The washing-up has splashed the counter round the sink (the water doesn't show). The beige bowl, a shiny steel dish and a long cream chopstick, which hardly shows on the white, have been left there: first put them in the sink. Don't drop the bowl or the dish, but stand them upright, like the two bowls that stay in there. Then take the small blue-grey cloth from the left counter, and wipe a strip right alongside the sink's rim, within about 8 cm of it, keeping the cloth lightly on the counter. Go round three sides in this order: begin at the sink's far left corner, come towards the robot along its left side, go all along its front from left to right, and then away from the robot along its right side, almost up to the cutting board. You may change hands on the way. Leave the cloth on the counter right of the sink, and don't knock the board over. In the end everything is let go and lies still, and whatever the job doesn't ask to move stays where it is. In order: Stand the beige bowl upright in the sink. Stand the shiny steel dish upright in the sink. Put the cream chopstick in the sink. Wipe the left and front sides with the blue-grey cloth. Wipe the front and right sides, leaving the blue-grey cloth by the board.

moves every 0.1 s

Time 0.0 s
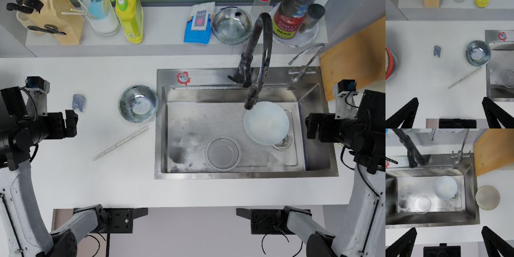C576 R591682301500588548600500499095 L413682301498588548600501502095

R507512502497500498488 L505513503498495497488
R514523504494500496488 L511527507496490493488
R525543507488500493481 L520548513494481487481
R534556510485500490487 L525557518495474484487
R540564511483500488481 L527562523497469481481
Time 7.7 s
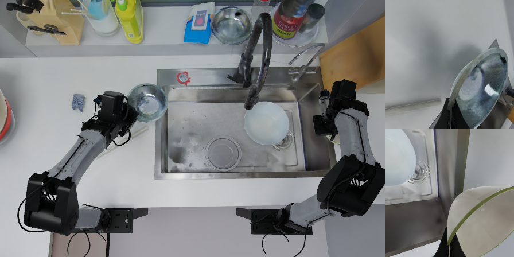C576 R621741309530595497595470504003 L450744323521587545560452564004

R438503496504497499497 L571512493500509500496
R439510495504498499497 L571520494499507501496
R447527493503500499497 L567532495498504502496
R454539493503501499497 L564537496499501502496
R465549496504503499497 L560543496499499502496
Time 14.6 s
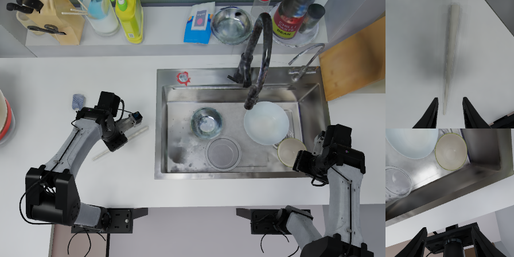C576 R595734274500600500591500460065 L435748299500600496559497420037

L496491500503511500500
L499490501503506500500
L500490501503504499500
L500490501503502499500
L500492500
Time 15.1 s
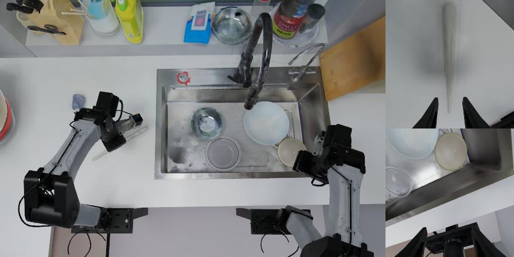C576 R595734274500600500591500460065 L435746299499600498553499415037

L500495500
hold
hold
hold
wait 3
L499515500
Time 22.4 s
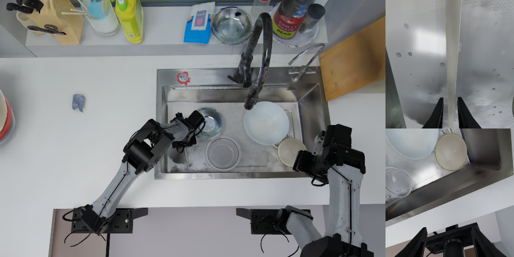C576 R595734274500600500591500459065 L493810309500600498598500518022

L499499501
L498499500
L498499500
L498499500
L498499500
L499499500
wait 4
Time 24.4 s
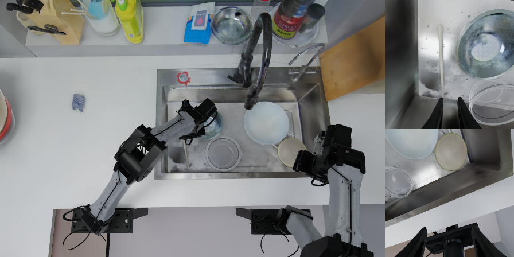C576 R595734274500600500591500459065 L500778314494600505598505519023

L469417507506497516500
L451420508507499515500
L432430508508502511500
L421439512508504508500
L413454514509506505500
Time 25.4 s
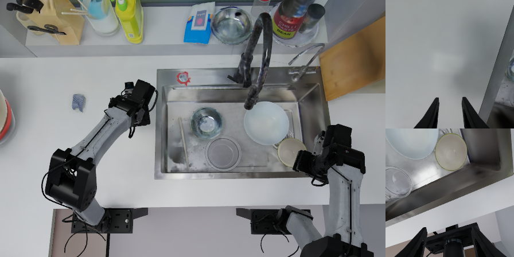C576 R595734274500600500591500459065 L446745320481596521597516517037

L429488526516515495514
L431489526516516494509
L431490526516517493513
L432489526516517493509
L433490527517518493514
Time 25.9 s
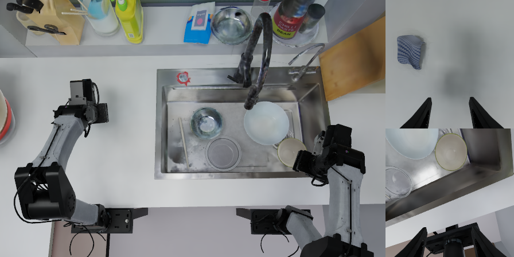C576 R595734274500600500591500459065 L412744324489594532599507513058

L434491526517518493509
L446495524516518494505
L457499523514517495500
L479495523513515497500
L494490521512512498500
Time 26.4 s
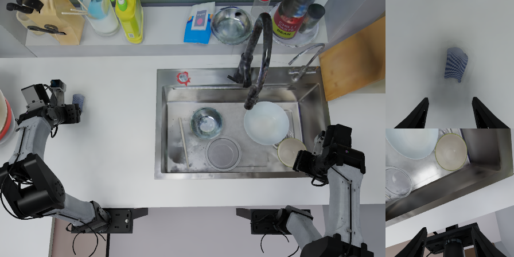C576 R595734274500600500591500459065 L391747327499592540600500504065

L502487519510509499500
L502488517509506500500
L501489515508505500500
L500491513508504500500
L500492511507503500500
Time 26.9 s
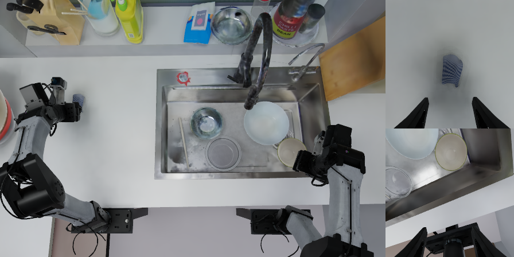C576 R595734274500600500591500459065 L392745329502589545600499498065

L500493508505502500500
L500496505
L500497502
L499498501
hold
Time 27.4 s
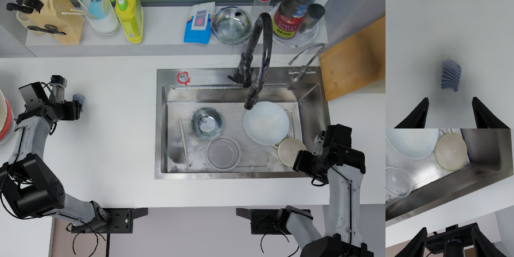C576 R595734274500600500591500459065 L392744331503588548600499496065

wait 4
L501511508500504500500
L503522518499509500500
L504532522499509500500
L505537520499506500500
L506529514500504500500
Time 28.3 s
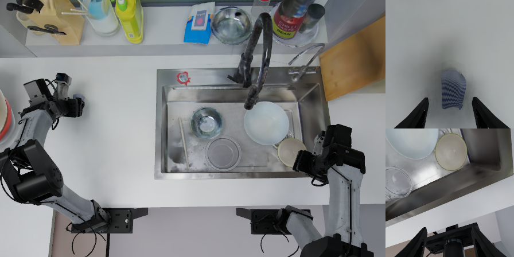C576 R595734274500600500591500459065 L392753337506588546600499490065

L505520513
L503512510
L502508507
L503505504
L503505502
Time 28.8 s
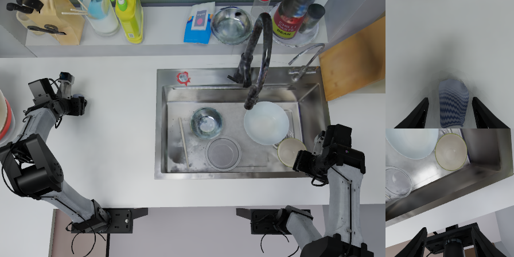C576 R595734274500600500591500459065 L392755340506588548599500489065

L503506501
L504506501
L504506500
L503504500
L501501500500500499460
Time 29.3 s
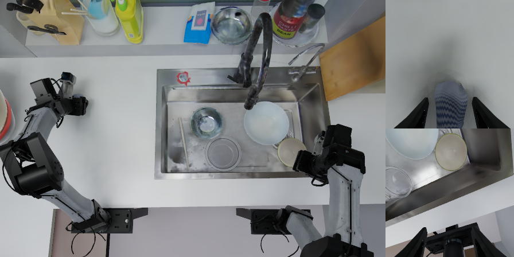C576 R595734274500600500591500459065 L393757340506588548599499488065

L500500499500500499460
L500500499500500500460
L499500499500500500464
L499500499499500500465
L499500499500500500465
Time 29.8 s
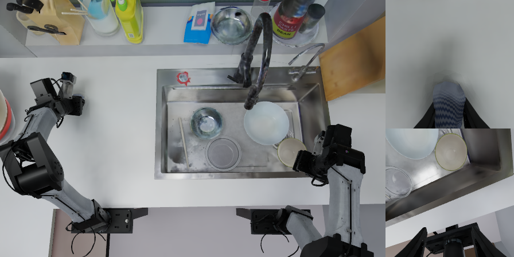C576 R595734274500600500591500459065 L393756340507588548599499488035

L499496499
L499492499
L500486499
L500479499
L501480500
L501483499
L501485498
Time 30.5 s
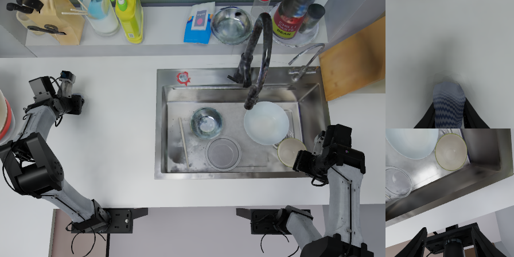C576 R595734274500600500591500459065 L393755340507588546599498488035

L500485499
L500485500
L499484500
L499486501
L499491501
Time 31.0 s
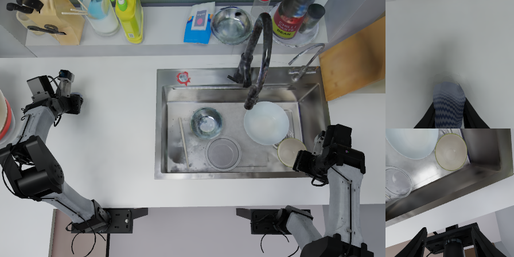C576 R595734274500600500591500459065 L393752340507588547599499488035

L500497500
hold
hold
hold
hold
L516501508499504500490
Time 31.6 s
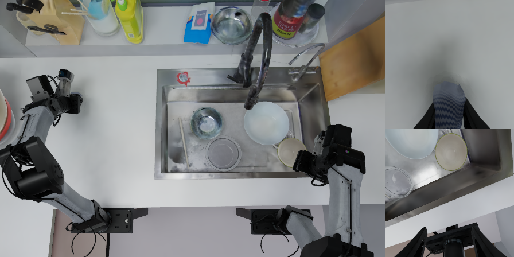C576 R595734274500600500591500459065 L393751340507588548599499487035

L531501517499509500490
L551501528500516500490
L564506533499520500490
L569515532496522499490
L569520529495522499490
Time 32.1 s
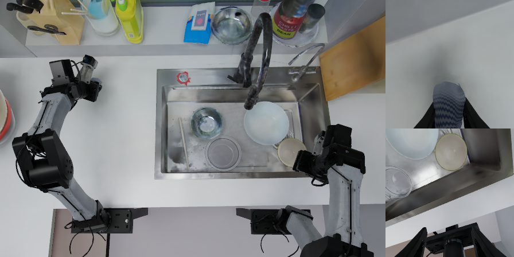C576 R595734274500600500591500459065 L414747354517586548594501465035

L567519529494522499490
L567518528495522500490
L567517528495522500490
L568519526494522500490
L560525521493520500490
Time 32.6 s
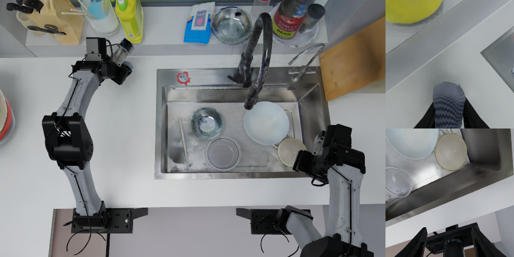C576 R595734274500600500591500459065 L442746371531585543579503438035

L552532515493518501490
L533544503492512501490
L518552496492508501490
L507546492492504501490
L502534494494502501490
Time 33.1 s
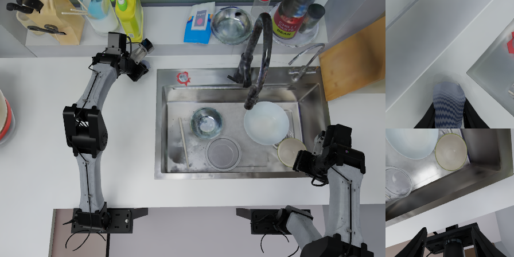C576 R595734274500600500591500459065 L454755374536587535569501428035

L501523482496502500490
L501518469497503500490
L501516450497504500490
L500514439496504501490
L501513437498505501490
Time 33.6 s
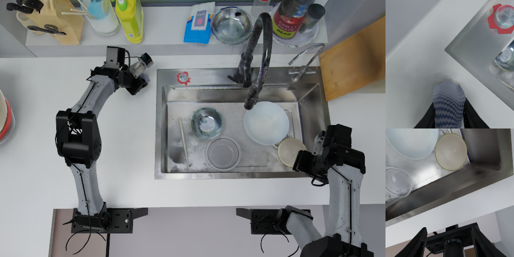C576 R595734274500600500591500459065 L453757359537588531567498426035

L503512438499505501490
L504510439500506500490
L504510439500506500490
L504509439500506500490
L504509439500506500490
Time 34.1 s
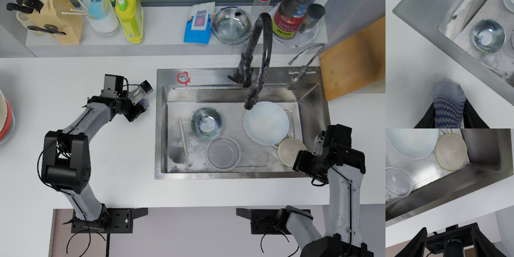C576 R595734274500600500591500459065 L454758336539588529562498422035

L504508438500505500490
L504508438500504500490
L504508437500503500490
L503507438
L502507439500502500490
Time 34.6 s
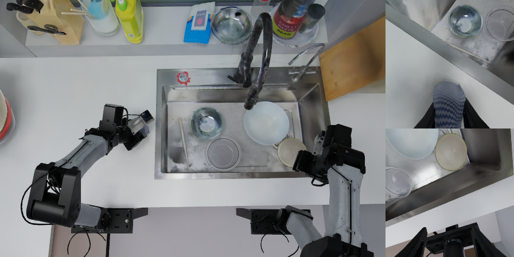C576 R595734274500600500591500459065 L456758307541587527557499418035

L501507439
L500507440499501501490
L500507440
L498507440
L497509436497499502490
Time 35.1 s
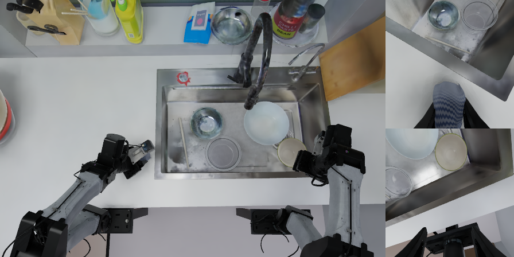C576 R595734274500600500591500459065 L458756283544585528552501415035

L494511434496498503490
L493513433494497504490
L494515435493496504490
L495517438491494505490
L507520456490490507490
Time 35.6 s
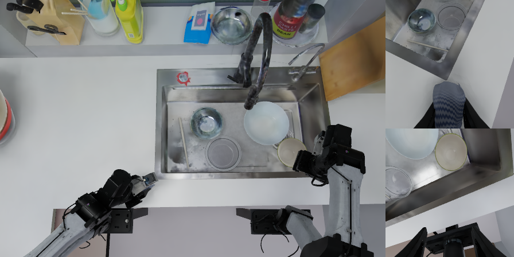C576 R595734274500600500591500459065 L464754259551582527543503410035

L518520475490485508490
L531518495493479509490
L548505512500477503490
L556501517503477499490
L558501517504479497490
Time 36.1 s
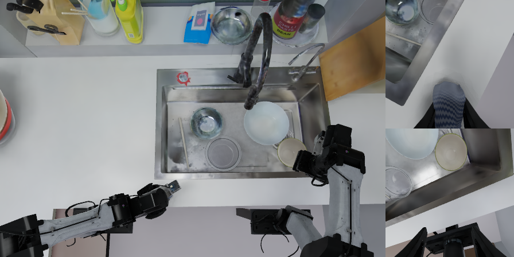C576 R595734274500600500591500459065 L481758252541589522551498414035

L555503514504481498490
L555503512503483499490
L556503511503482500490
L556503511503481500490
L555503511504479500490
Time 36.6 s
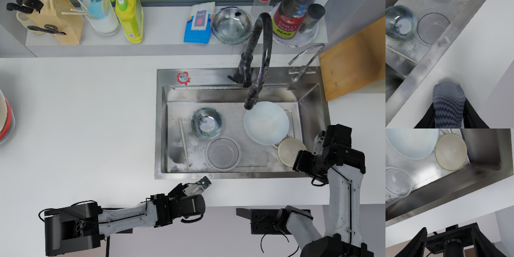C576 R595734274500600500591500459065 L507758254539588528564497423035

L552504511504477501490
L549507510503475503490
L546509510503475505490
L536511510503476506490
L526512509504478507490
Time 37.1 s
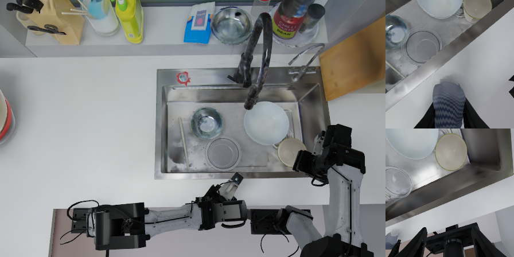C576 R595734274500600500591500459065 L535756255534587536579493439035

L505513509504484507490
L492512508504489508490
L483510508504493508526
L486507507505494507526
L490506507505495505523
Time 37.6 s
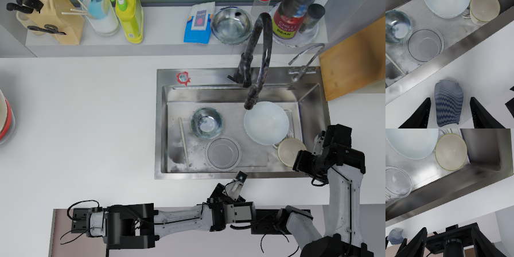C576 R595734274500600500591500459065 L536756255528588538584496446059

L492506507505496504500
L492507507505497504500
L493507507505497504500
L493507507505497504500
L493507507505497504500
L494507505504497503500
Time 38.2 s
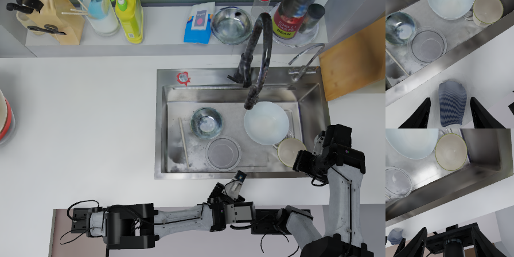C576 R595734274500600500591500459065 L536756257526588540585498448059

L495508503503498503500
L496507501
L498504501
hold
hold
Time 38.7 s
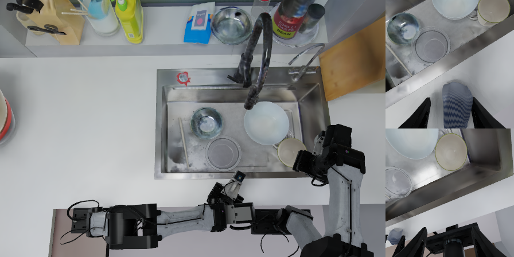C576 R595734274500600500591500459065 L534757257524587543586502449059

hold
L500485500
L500470500
R487502497500501500500 L495459501
R474503493 L488451501
R453506486500503501500 L463452505499501498500
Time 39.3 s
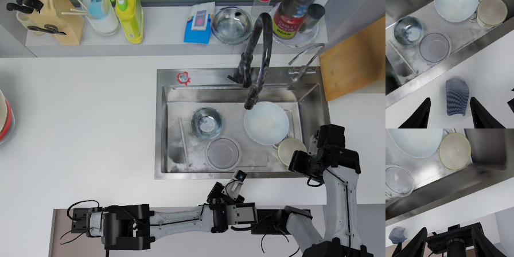C576 R589734274500600501593500462065 L533749257523587543586502449059

R441508479499507501500 L443456509
R433510475498510501500 L423467511498503500500
R432510473497514501500 L418475513497503501500
R433511473497517501500 L419481511497504501500
R435512475497520500500 L420483509497505501500
